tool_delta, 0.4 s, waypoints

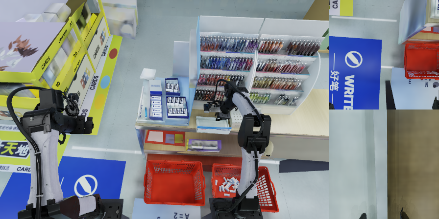R 303 922 573, -21 97 7, 8 -6 99, 29. L -338 658 368, 1 90 44, 100 0 -1, 92. Camera 955, 0 83 56, 100 0 0

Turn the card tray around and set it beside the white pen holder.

R495496516504499501501 L500500500500500500500
